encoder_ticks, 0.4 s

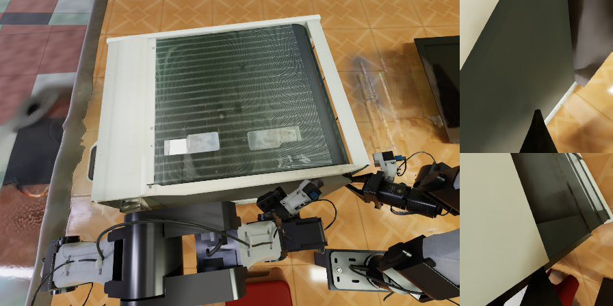R joints -39 119 26 -8 -53 -17, 212 -309 264, 41 69 -60, -25 -54 -80, 0. L joints -81 141 76 -2 -46 -21, 187 -125 244, 75 -16 -64, -56 -68 -48, 0. Camera 54 0 887, 36 2 -93, 3 -100 -1
1606,3400,2349,1956,1449,1859,0,1122,3655,2914,2027,1526,1813,0

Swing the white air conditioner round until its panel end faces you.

1624,3396,2388,1921,1313,1809,0,1159,3654,2916,2012,1476,1803,0
